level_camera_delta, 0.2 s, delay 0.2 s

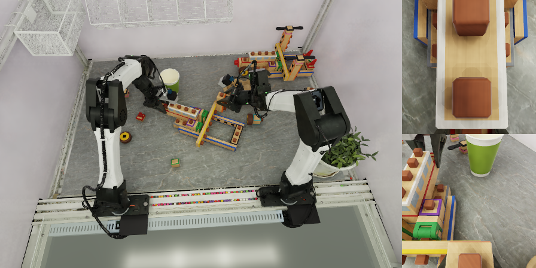R 68 743 557, -81 49 32, 37 1 93, 31. L -168 791 547, 47 86 -19, -37 -1 -93, 31. Camera 844, -2 88 47, 100 2 0

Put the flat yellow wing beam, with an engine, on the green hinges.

R500500499500500501514 L500500500500500500469
